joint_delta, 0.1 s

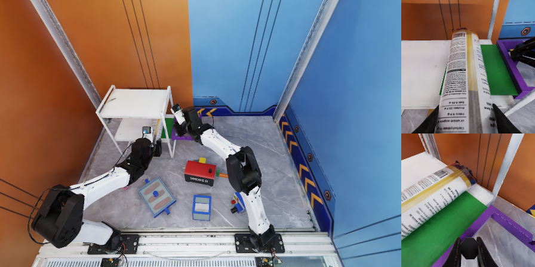R joints 34 126 108 -12 -9 -4, 515 63 198, 64 59 -49, 68 -74 -1, 18. L joints -27 83 46 14 -21 -9, 414 169 190, 93 -4 -36, -5 -100 -1, 57. Camera -125 -63 879, 64 0 -76, -1 -100 -1

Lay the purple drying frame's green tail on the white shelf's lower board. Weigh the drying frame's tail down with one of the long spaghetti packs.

R500500500500500500482 L506517509524508508460
